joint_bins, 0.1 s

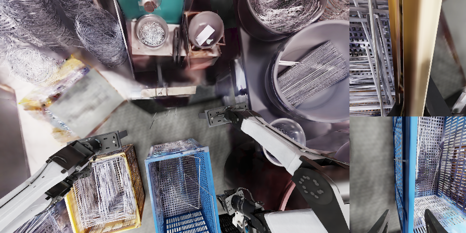R joints 171 117 69 -28 14 -9, -392 -204 -19, -18 28 -94, 6 96 27, 50. L joints 129 132 26 15 7 39, -95 460 -177, 12 5 -99, 99 -1 12, 15. Camera 55 1 554, -2 -10 -99, -22 -97 10

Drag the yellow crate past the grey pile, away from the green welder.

128 128 128 128 128 128 135 128 130 128 130 128 128 0
